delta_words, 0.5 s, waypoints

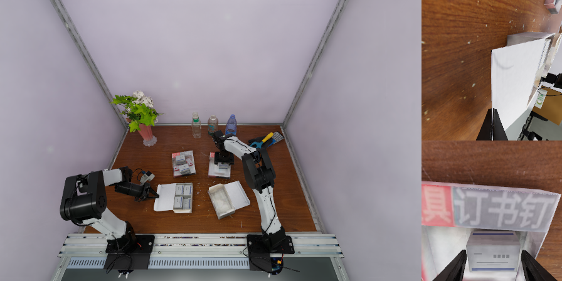R 76 859 530, 1 100 9, 100 -1 -3, 65. L -278 841 326, 77 64 -1, 64 -77 1, 1. Camera 889, 0 77 64, 100 0 0

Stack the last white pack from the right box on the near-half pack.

R left 1 down 1 tipaway 0 close 20 L right 0 close 1
